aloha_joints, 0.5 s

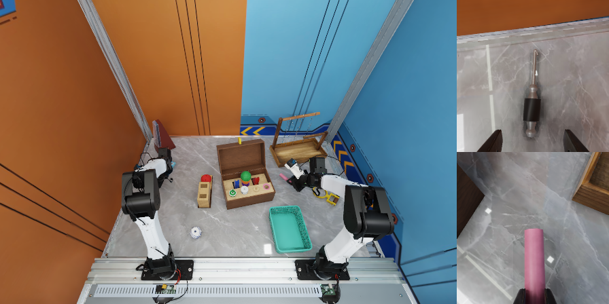R joints -3 98 52 -13 -25 -35, 390 -253 44, 49 40 -77, 63 -78 -1, 16. L joints 7 113 74 -37 -37 -68, 383 460 40, 10 62 -78, 99 -16 0, 52. Camera -127 59 879, 65 1 -76, 0 -100 -1
[0.127, 1.981, 1.291, -0.643, -0.639, -1.193, 0.56, -0.053, 1.709, 0.915, -0.219, -0.440, -0.611, 0.18]

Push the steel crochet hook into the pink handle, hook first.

[0.131, 1.990, 1.301, -0.643, -0.651, -1.203, 0.54, -0.053, 1.704, 0.920, -0.219, -0.438, -0.611, 0.00]
